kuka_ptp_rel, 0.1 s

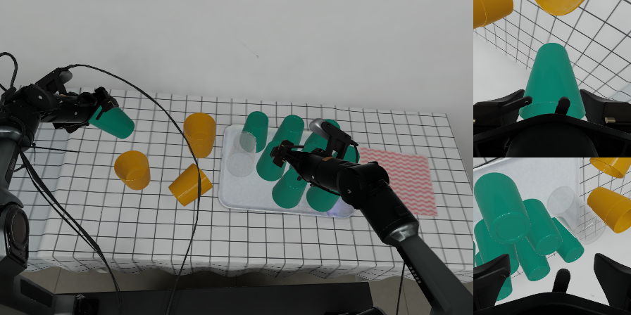R joints 21 75 -58 8 38 33, 330 -155 201, 53 29 -80, 18 88 44, 99. L joints 6 99 -76 -30 42 -3, 448 312 168, 55 -21 -81, -34 82 -45, 78. Camera 5 10 838, 45 -5 -89, 4 -100 8

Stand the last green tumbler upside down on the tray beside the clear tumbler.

R: PTP_REL {A1 -0.66, A2 0.17, A3 -0.48, A4 2.78, A5 0.31, A6 -0.96}
R: GRIP(99.4)
L: PTP_REL {A1 -0.16, A2 -0.33, A3 0.21, A4 -1.56, A5 0.77, A6 -0.26}
L: GRIP(37.2)
